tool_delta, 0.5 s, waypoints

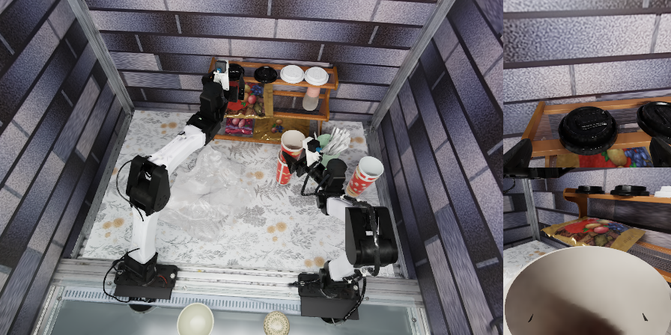R 166 778 561, -60 2 80, 80 -2 60, 78. L -67 640 769, 17 -3 98, 98 1 -17, 94. Camera 1002, 2 85 53, 100 -2 0

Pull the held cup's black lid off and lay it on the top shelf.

R470495499500499502498 L518496491500503499501
